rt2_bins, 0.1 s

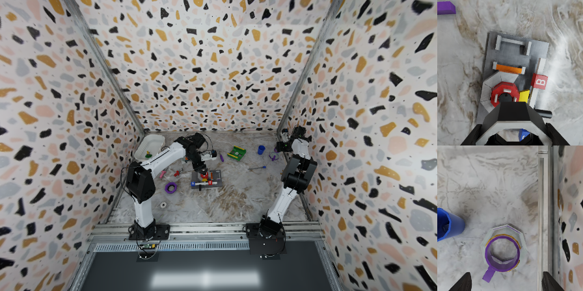R 474 -496 127, 52 1 -86, 3 -100 0, 65. L 314 31 148, 1 -33 -94, -96 -27 8, 58. Camera -138 -48 898, 64 -2 -77, -1 -100 1

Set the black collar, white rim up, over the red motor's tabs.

0 128 128 128 128 128 128 79 129 129 123 130 126 124 210
